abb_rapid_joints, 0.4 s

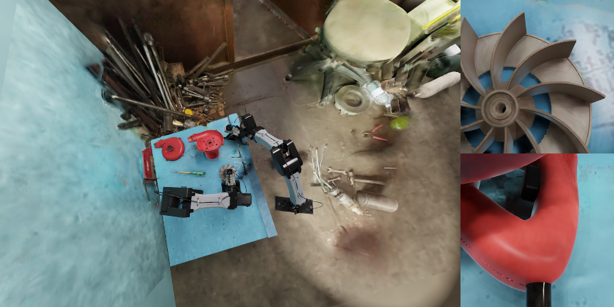R joints 34 139 96 -8 -52 -38, 379 98 34, -13 87 -48, 99 9 -11, 12. L joints -87 104 55 -46 -38 -97, 117 54 31, 62 9 -78, 14 -99 -1, 3. Camera 67 -5 885, 24 9 -97, 9 -99 -7
T_ROB_R: MoveAbsJ [34.4,138.9,95.6,-8.2,-52.1,-37.5], vmax, fine, tool0;
T_ROB_R: g_MoveTo 11.8;
T_ROB_L: MoveAbsJ [-87.0,103.5,54.9,-46.0,-38.2,-97.0], vmax, fine, tool0;
T_ROB_L: g_MoveTo 3.4;

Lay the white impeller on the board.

T_ROB_R: MoveAbsJ [34.3,138.7,96.0,-8.8,-51.7,-37.4], vmax, fine, tool0;
T_ROB_R: g_MoveTo 0.0;
T_ROB_L: MoveAbsJ [-86.7,106.6,53.2,-43.1,-39.2,-98.1], vmax, fine, tool0;
T_ROB_L: g_MoveTo 0.0;
